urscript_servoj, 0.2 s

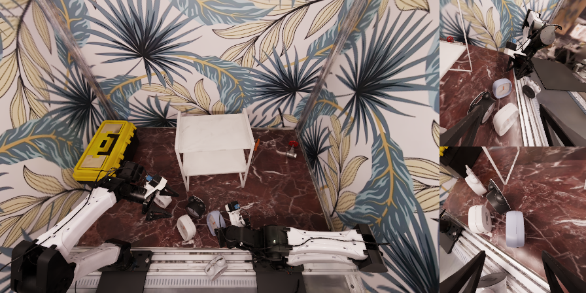R joints 84 42 29 -38 25 56, 98 -99 126, 48 50 -72, 40 -85 -33, 86. L joints -13 65 47 -56 73 57, 152 103 225, -18 -95 -27, -95 9 30, 86. Camera -104 -67 889, 62 -1 -78, 0 -100 1
servoj([1.4646, 0.7411, 0.5005, -0.6651, 0.4404, 0.9780]) # right
rq_move(13) # right
servoj([-0.2353, 1.1427, 0.8199, -0.9779, 1.2772, 0.9958]) # left
rq_move(12) # left

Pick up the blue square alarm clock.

rq_move(17) # right
servoj([-0.2778, 1.1689, 0.8682, -1.0892, 1.3420, 1.0862]) # left
rq_move(13) # left
